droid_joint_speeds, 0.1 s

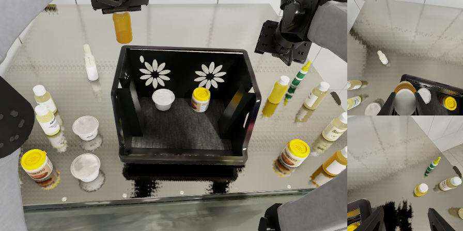R joints -9 84 71 -31 17 12, 401 -336 217, 63 -37 -68, -48 -87 3, 61. L joints -31 112 126 -66 -24 -31, 452 40 301, 69 6 -72, 13 -99 3, 26. Camera -74 3 556, 63 -12 -76, -12 -99 5

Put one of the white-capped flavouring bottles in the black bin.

[-0.34, 0.15, -0.15, 0.29, -0.23, -0.25, 0.35, -0.32, 0.31, 0.25, -0.28, -0.25, -0.61, 1.00]
